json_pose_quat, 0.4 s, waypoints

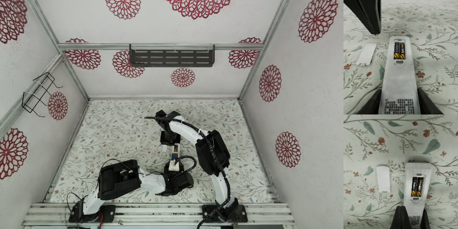R 327 -54 76, 6 1 -100, -7 -100 -1, 0. L 247 -79 14, 90 -8 -44, -8 -100 1, 49. Camera -127 -62 887, 64 0 -77, 0 -100 0
{"right": {"position": [0.327, -0.054, 0.076], "rotation": [0.006, -0.999, 0.033, -0.029], "gripper": 0.000}, "left": {"position": [0.247, -0.079, 0.014], "rotation": [0.026, 0.847, -0.034, 0.531], "gripper": 0.049}}

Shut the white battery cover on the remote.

{"right": {"position": [0.329, -0.022, 0.043], "rotation": [-0.005, -0.999, 0.042, 0.001], "gripper": 0.040}, "left": {"rotation": [0.026, 0.847, -0.033, 0.531], "gripper": 0.006}}
